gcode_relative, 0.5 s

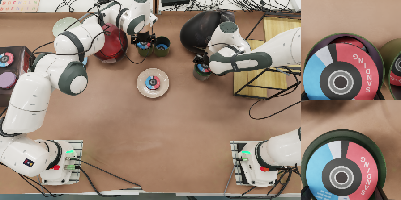R 474 -276 96, 1 1 -100, -42 -91 -1, 89. L 639 77 84, 0 -1 -100, 2 -100 1, 88. Camera -37 23 1038, 32 1 -95, 0 -100 -2

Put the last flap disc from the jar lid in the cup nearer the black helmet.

T1 G91 G1 X-0.8 Y-0.7 Z-0.4
T2 G91 G1 X-0.1 Y-0.6 Z0.9 A0.1 B0.1 C-0.2 S88.6
